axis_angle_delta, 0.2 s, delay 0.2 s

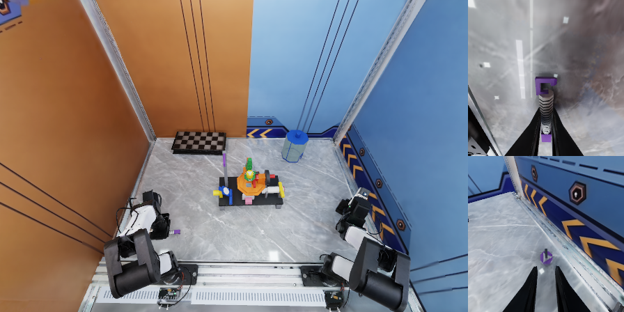R 276 -470 77, 70 -51 -50, -59 -81 0, 26. L 159 365 16, 1 0 -100, 99 10 1, 15. Camera -131 52 897, 64 1 -77, 1 -100 -1

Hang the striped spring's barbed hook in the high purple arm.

right position: 0.0 0.0 -0.1; rotation: 0.48 0.87 0.06 0.2; gripper: 2.5
left position: 0.0 0.1 2.4; rotation: 0.72 0.65 -0.25 0.4; gripper: 0.0
